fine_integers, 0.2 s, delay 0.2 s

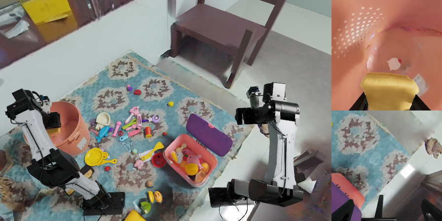R 273 -358 310, 45 -1 -89, 0 -100 1, 95. L 297 526 249, 24 19 -95, 24 -96 -13, 54. Camera -113 4 979, 54 -1 -84, -3 -100 -1
27260,-35778,30973,30506,23,7186,9460,29733,52627,24904,-29362,-3275,-3887,5403

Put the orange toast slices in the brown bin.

27255,-35775,30985,30506,24,7190,9460,30093,52545,25417,-29283,-3296,-4270,1306
